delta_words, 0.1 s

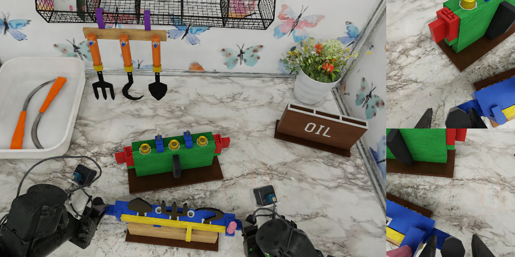R 162 604 207, -22 65 72, 96 0 30, 42. L -172 608 238, 33 66 68, 90 1 -44, 42. Camera 698, 5 80 60, 100 -6 0

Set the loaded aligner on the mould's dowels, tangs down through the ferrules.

R open 1 L right 6 up 5 away 1 cw 1 tipright 1 open 1
